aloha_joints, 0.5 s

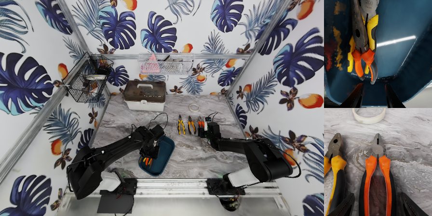R joints 12 91 27 23 8 7, 361 -255 23, 74 1 -67, 1 -100 0, 68. L joints -45 85 58 -65 8 -33, 146 121 82, -13 -8 -99, -20 -97 10, 31. Camera -53 60 802, 62 0 -78, 0 -100 0
[-0.781, 1.479, 1.005, -1.132, 0.147, -0.577, 0.33, 0.213, 1.594, 0.469, 0.393, 0.146, 0.124, 0.72]

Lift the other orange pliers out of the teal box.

[-0.786, 1.555, 0.903, -0.983, 0.169, -0.545, 0.34, 0.215, 1.413, 0.553, 0.097, 0.141, 0.126, 0.73]
